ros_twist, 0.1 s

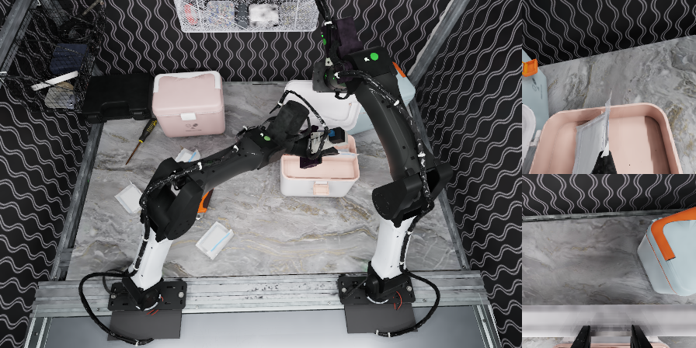R 481 -177 296, 63 -3 -77, -5 -100 -1, 31. L 330 -197 183, 5 -89 -45, -97 5 -22, 1. Camera -99 17 897, 46 -2 -89, -3 -100 1

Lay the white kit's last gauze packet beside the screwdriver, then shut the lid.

right_twist: {linear: {x: 0.000, y: 0.000, z: 0.000}, angular: {x: 0.00, y: 0.00, z: 0.00}}
right_gripper: {position: 0.027}
left_twist: {linear: {x: -0.063, y: 0.050, z: 0.078}, angular: {x: 0.04, y: -0.40, z: -0.01}}
left_gripper: {position: 0.000}
